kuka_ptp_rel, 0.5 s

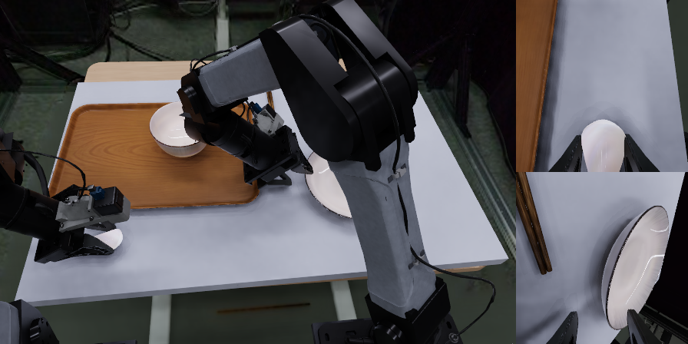R joints 36 126 83 -78 35 47, 288 -141 41, -1 -72 -70, -1 -70 72, 46. L joints 15 89 35 -45 35 107, 193 182 23, 3 -59 -81, -100 -2 -3, 38. Camera -84 -5 564, 59 -10 -80, -10 -99 5

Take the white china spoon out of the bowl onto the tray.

R: PTP_REL {A1 -0.03, A2 -0.01, A3 0.10, A4 -0.04, A5 -0.07, A6 0.25}
R: GRIP(45.9)
L: PTP_REL {A1 -0.06, A2 -0.11, A3 -0.03, A4 -0.04, A5 0.01, A6 -0.05}
L: GRIP(27.3)
